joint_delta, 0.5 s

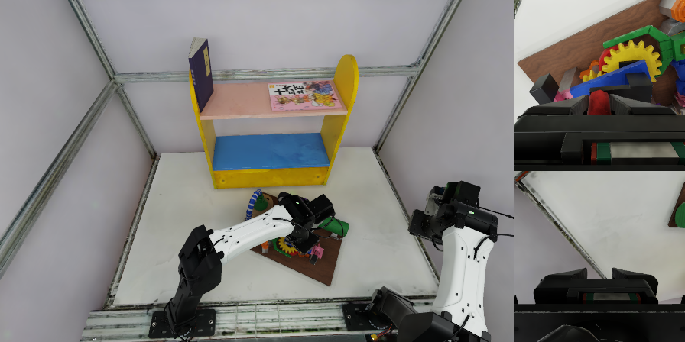R joints -32 60 68 -73 1 -4, 188 -425 219, 35 -23 -91, 49 87 -3, 31. L joints -63 114 105 -70 0 -11, 194 -74 145, 12 -17 -98, 79 62 -1, 20. Camera -118 62 877, 65 -1 -76, -3 -100 -2

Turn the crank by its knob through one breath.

R500500500500500500499 L524415384516498526489
